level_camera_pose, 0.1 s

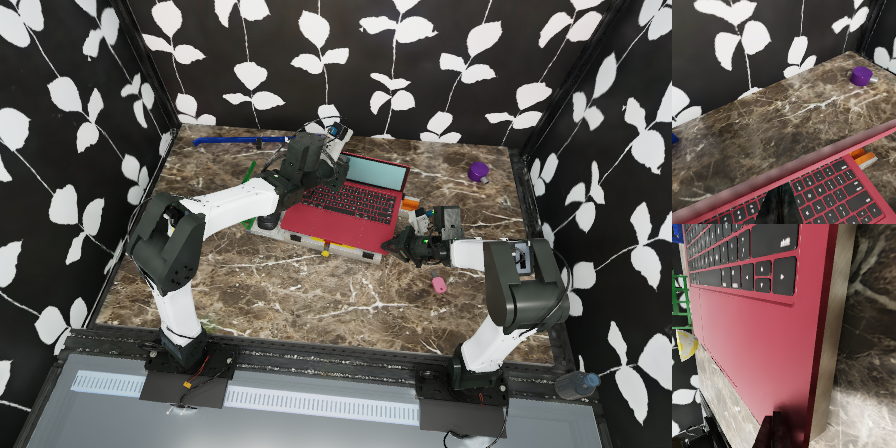R 143 852 479, -75 57 35, 55 82 -15, 0. L 34 693 626, 60 41 69, 76 -2 -65, 0. Camera 909, 1 84 54, 100 -2 0
R536713370425557535555582485000 L509673407560541569576498435000

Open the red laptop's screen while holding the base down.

L511668416561538570576500435000
